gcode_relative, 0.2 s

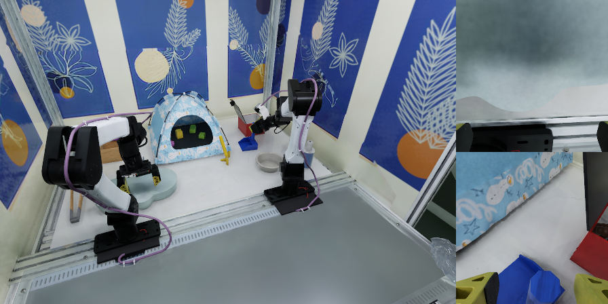R 389 -324 120, 74 49 -46, 59 -81 7, 50. L 128 240 97, -6 -6 -100, 2 -100 6, 85. Camera -586 180 670, 78 -30 -55, -35 -94 0

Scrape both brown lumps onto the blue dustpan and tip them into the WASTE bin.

T1 G91 G1 X0.8 Y-0.4 Z0.8 A-0.1 B-0.2 C-0.1 S49.7
T2 G91 G1 X0.4 Y0.1 Z0.5 A-0.5 B-0.2 C-0.2 S85.0
